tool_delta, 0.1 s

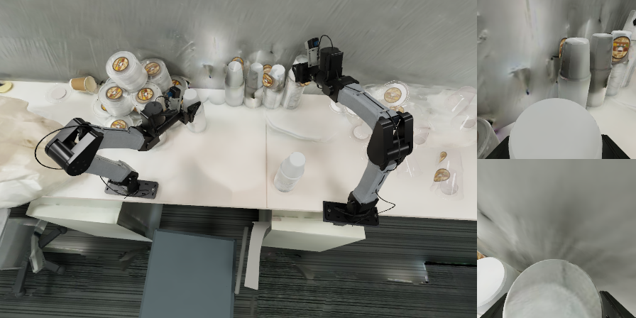R 265 747 753, -31 46 83, 94 0 34, 72. L -165 800 622, 61 10 79, 79 0 -61, 71. Camera 984, 2 91 42, 100 -2 0

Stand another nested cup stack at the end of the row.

R497500500500499500520 L500500500500500500469
